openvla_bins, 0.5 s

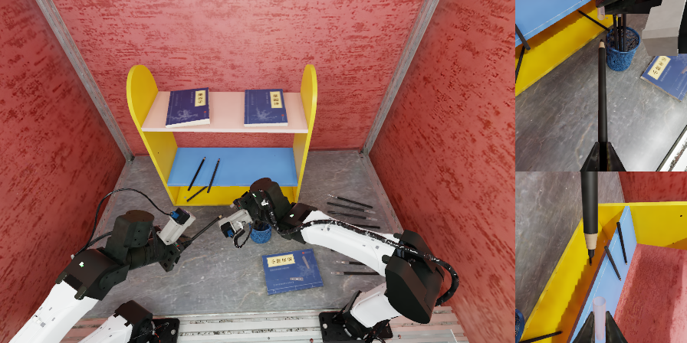R -64 98 759, -65 -8 76, -38 -83 -41, 10. L -193 193 673, 51 5 86, 73 51 -46, 7. Camera 855, 0 -66 -75

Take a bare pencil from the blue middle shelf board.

121 135 125 128 128 128 0 129 128 127 128 128 128 0
